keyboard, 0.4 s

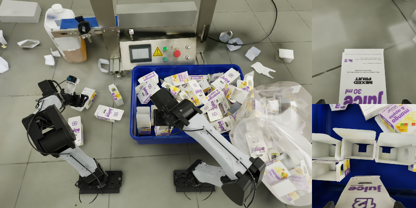R 51 671 311, -11 92 38, 99 9 8, 64. L -398 789 495, 23 72 66, 95 -1 -32, 79. Camera 875, 2 87 49, 100 -2 0

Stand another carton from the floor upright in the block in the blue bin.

R> f4 x3
